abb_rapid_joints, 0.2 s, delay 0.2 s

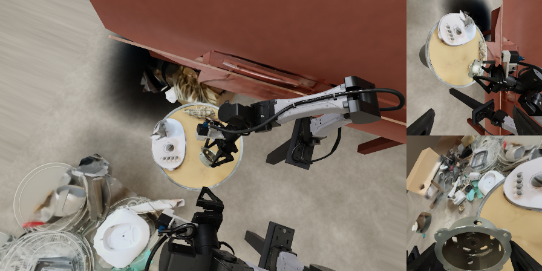R joints 18 85 51 -8 -34 14, 343 -15 158, 40 73 -55, 49 -68 -55, 82. L joints 5 89 100 -81 43 -9, 321 144 309, 32 -64 -69, -2 -74 68, 91. Camera 318 133 991, 8 -24 -97, -95 -32 0
T_ROB_R: MoveAbsJ [18.2,85.4,50.9,-7.8,-34.1,13.9], vmax, fine, tool0;
T_ROB_R: g_MoveTo 81.5;
T_ROB_L: MoveAbsJ [4.9,88.8,99.6,-80.6,42.5,-9.3], vmax, fine, tool0;
T_ROB_L: g_MoveTo 91.4;

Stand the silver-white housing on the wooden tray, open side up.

T_ROB_R: MoveAbsJ [27.5,103.9,80.8,-47.6,-11.4,9.7], vmax, fine, tool0;
T_ROB_R: g_MoveTo 66.0;
T_ROB_L: MoveAbsJ [7.5,82.7,95.6,-80.3,28.0,-2.4], vmax, fine, tool0;
T_ROB_L: g_MoveTo 91.6;
